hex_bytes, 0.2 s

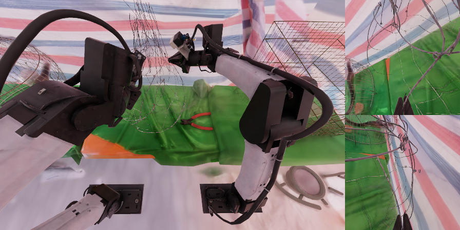R -5 307 472, -89 29 36, 25 -34 90, 1. L -163 272 274, -25 54 80, 79 60 -16, 0. Camera 549, 1 86 51, 100 -1 0

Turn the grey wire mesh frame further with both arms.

7F68038018037F980FFFF8028017FE8027F7811FFF
